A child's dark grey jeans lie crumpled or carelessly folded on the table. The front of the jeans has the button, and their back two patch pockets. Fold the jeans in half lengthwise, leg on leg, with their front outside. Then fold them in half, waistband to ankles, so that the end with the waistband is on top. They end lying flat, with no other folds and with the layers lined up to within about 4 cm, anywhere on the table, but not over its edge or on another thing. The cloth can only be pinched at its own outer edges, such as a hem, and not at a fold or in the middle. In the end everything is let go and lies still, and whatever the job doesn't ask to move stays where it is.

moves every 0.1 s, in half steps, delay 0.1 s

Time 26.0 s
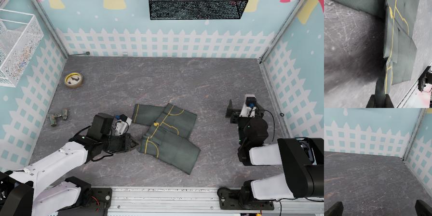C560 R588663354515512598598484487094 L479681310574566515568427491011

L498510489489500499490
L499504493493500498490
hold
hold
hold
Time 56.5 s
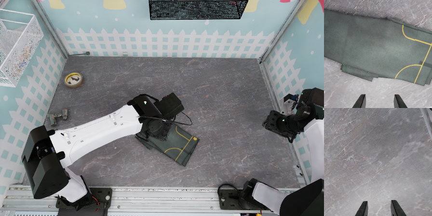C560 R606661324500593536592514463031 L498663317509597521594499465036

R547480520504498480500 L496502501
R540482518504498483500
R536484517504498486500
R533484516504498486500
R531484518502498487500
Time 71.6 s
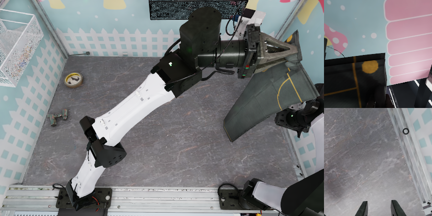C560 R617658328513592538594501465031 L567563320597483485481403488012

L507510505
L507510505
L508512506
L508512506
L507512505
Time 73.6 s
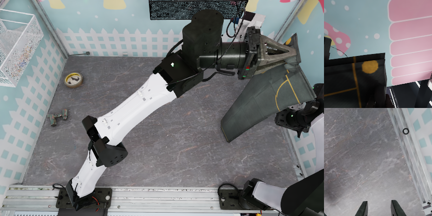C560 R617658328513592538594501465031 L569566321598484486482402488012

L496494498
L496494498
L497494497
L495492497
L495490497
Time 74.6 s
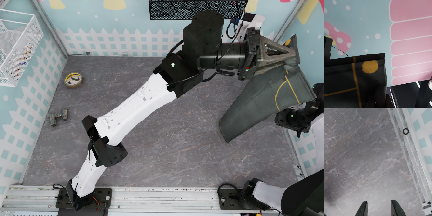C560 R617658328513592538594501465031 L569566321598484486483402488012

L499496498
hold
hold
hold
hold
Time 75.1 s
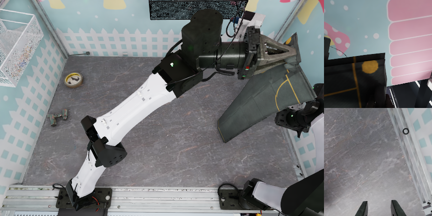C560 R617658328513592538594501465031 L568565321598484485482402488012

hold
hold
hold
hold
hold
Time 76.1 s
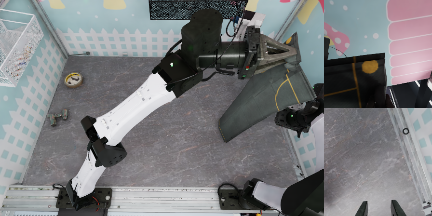C560 R617658328513592538594501465031 L568565320598484485482402488012

hold
hold
hold
hold
hold
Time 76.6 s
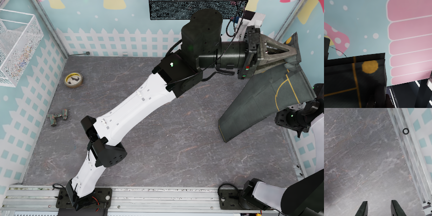C560 R617658328513592538594501465031 L568565320598484485482402488012

hold
hold
hold
hold
hold
hold
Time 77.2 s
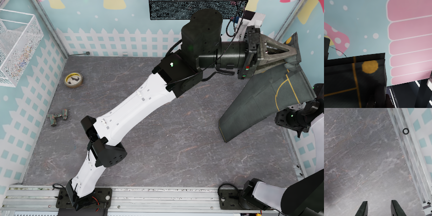C560 R617658328513592538594501465031 L568565320598484485482402488012

hold
hold
hold
hold
hold
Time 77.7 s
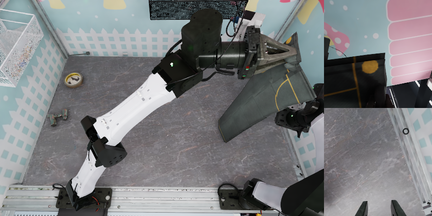C560 R617658328513592538594501465031 L568565320598484485482402488012

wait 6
L487506503500498506490
L471510507499498511490
L444520509500496518490
L421524513502496520490
L433516508503498513490
L433514506506500510490
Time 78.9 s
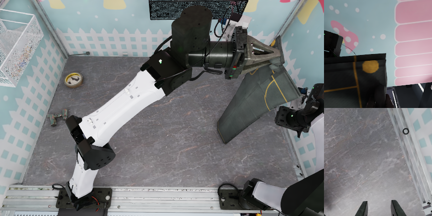C560 R617658328513592538594501465031 L561568323599492489490401490012

L433526506505502512490
L441538506502502514490
L431536510502502514490
L424530508503502513490
L432532504502504511490
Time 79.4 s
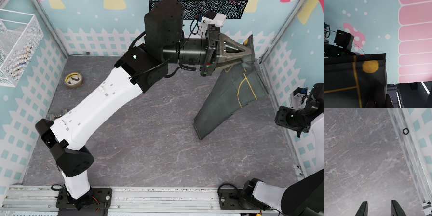C560 R617658328513592538594501465031 L547570326600498490497401488012

L426530504501504513490
L423534503502504514490
L432538504500504516490
L429542504502504517490
L428548502502504520490
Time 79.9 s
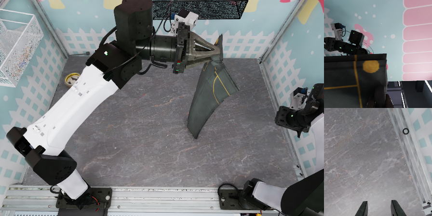C560 R617658328513592538594501465031 L532573329600504492503401486012

L435550501500504521490
L432556501499504523490
L428562499499506523490
L434556497500506521490
L431556494500506518490
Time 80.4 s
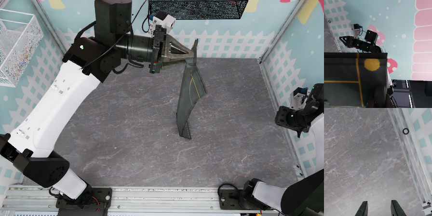C560 R617658328513592538594501465031 L518580333599516495515402485012

L430556490500508516490
L427556490500508516490
L427562490499508514490
L431570488498508513490
L434572489496508511490
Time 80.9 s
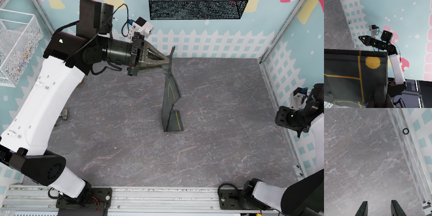C560 R617658328513592538594501465031 L504589336596527498526405483012

L433576487496508511490
L433574487496510511490
L436574487495510510490
L437576489494508508490
L437582494491506508490
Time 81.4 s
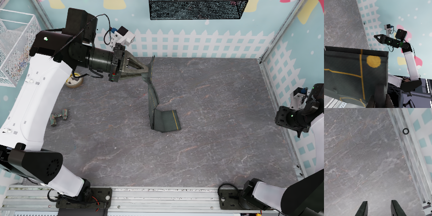C560 R617658328513592538594501465031 L489599337594535500534409478012

L439586497488504508490
L439584500490502506490
L439586500490500506490
L439584500490498506490
L438582502492498509490
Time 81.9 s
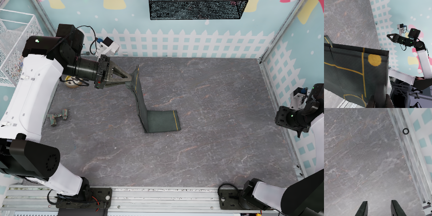C560 R617658328513592538594501465031 L476611339591541503540411478012

L438582502494500511490
L439582500492500512490
L436588500489502512490
L436588497488502513490
L441582496488502513490
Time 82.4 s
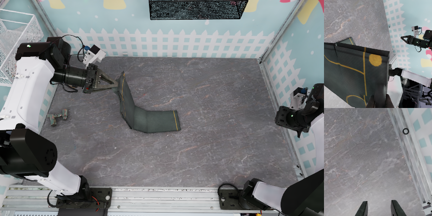C560 R617658328513592538594501465031 L463622342587548509548416475012

L460566490487504509490
L468556488485504508490
L473552487483504505490
L473552487481502503490
L474550486480500502490
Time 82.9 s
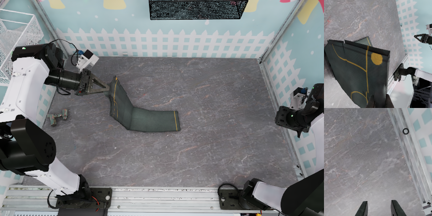C560 R617658328513592538594501465031 L454630344583555511556421473012

L481546485482502500490
L485540483480502499490
L487538485482502497490
L488538484480500496490
L488538484479500497490
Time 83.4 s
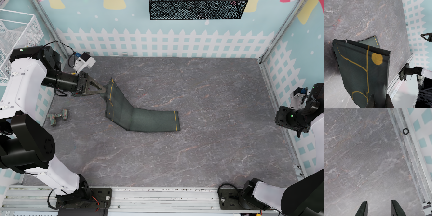C560 R617658328513592538594501465031 L449634345581558512558424472012

L490536482479500497490
L494532484480500496490
L498526483482500495490
L501524483481500493490
L503524482481500493490
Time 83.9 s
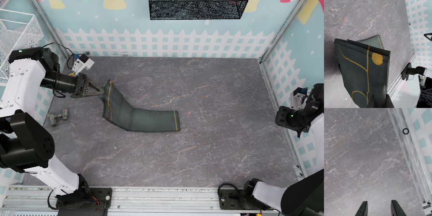C560 R617658328513592538594501465031 L448636345580559512560425473012

L504524483481500493490
L504524483481500493490
L502518485483500493490
L501510489488500495490
L503500492492500497490
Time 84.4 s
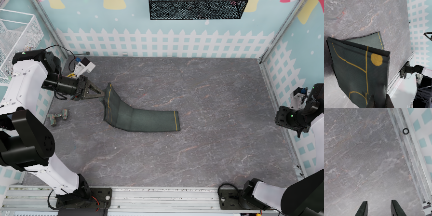C560 R617658328513592538594501465031 L447639343581558508559422477012

L503496495
L503496497
L503496500
hold
L503498503
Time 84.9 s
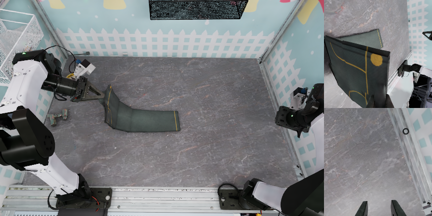C560 R617658328513592538594501465031 L448639342581558506558421480012

L501498504
L501498504
L500498503
L500496503
L501496502
L501496502
L528486508499498508490
L554476513495498515490
L575470516494496524490
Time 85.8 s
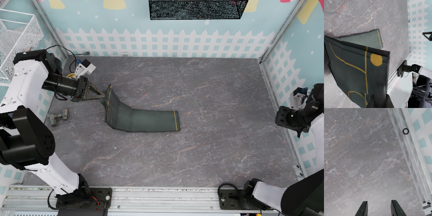C560 R617658328513592538594501465031 L449639343581558505558421481012

L581472517492494528490
L574480518491488532490
L567484521491484535490
L566492524492484536490
L566502527492484536490
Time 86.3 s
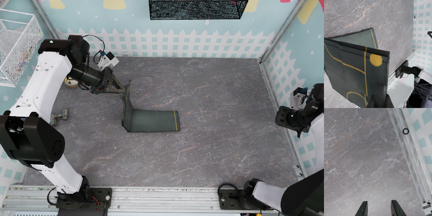C560 R617658328513592538594501465031 L469633345573568500567428484012

L562518531491482535490
L562534534493482535490
L563540535499482535490
L561536537503484534490
L561540539506484532490
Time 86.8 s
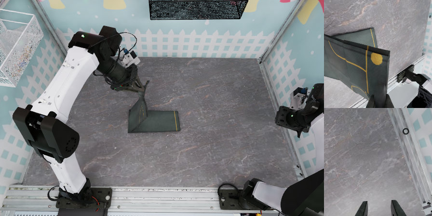C560 R617658328513592538594501465031 L485636346560580496579440489012

L558544542508484530490
L555548542507484529490
L555554542507484526490
L557558541508484525490
L551558537508484522490
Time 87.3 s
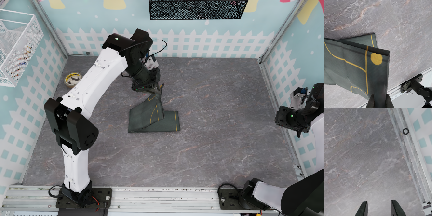C560 R617658328513592538594501465031 L500644349548588496587452492012

L550562539510486520490
L548564540510486518490
L544564538510486515490
L543570537510488515490
L540574537510488515490
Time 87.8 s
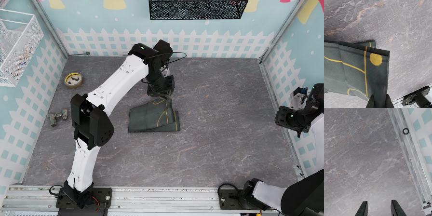C560 R617658328513592538594501465031 L511657351539592495592461496012

L537572536510488515490
L533578535510488515490
L526580533512488514490
L522576531512490514490
L514558528511490512490
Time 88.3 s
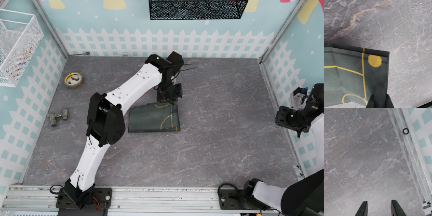C560 R617658328513592538594501465031 L518673353533594495594467499012

L507558523511492512490
L503554521509492511490
L502550520509492511490
L500550518508492512490
L498550515508494512490
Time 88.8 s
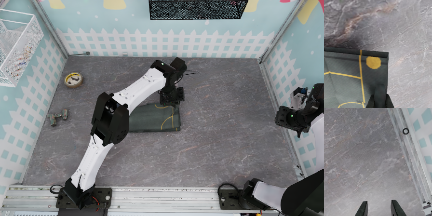C560 R617658328513592538594501465031 L520680354531595496595469501012

L496546514508494512490
L495542512508494512490
L496540514508494512490
L495544512506494510490
L494542511505494512490
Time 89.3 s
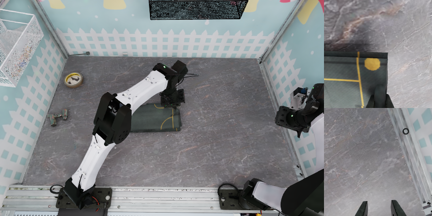C560 R617658328513592538594501465031 L520683355530595496595470502012

L494536511506496510490
L494528511506496510490
L494522511508496509490
L494522511508496509490
L494522511508496509490
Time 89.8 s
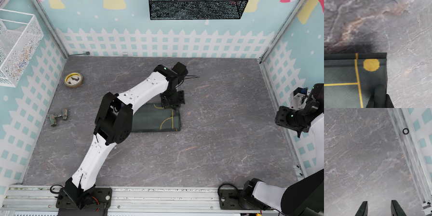C560 R617658328513592538594501465031 L521686355529596496596471502012

L492518509505496509490
L494514508504496507490
L494508505
L497502503
hold
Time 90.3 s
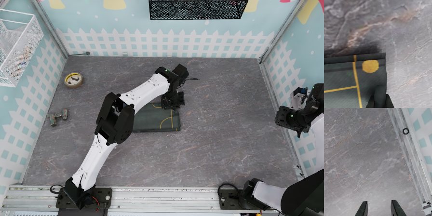C560 R617658328513592538594501465031 L520689356525597499597475503012

hold
hold
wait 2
L502498499499502498514
hold
L502496499499500498517
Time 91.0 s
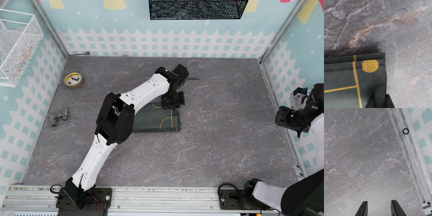C560 R617658328513592538594501465031 L520689356525597499597475503018

L500496500500500500506
L489462499500500500505
L477428499
L451422498503500500500
L426424498508498501500
